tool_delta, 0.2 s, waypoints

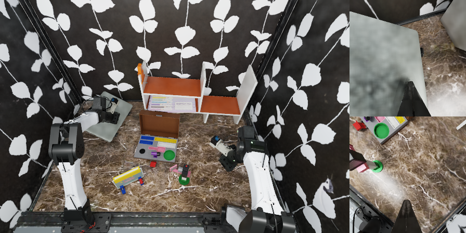R 221 730 356, -29 91 29, 71 0 70, 0. L -344 830 691, 22 76 61, 94 -1 -33, 0. Camera 882, 1 76 65, 100 -2 0

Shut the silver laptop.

R500500500500500500500 L492497509499500501500
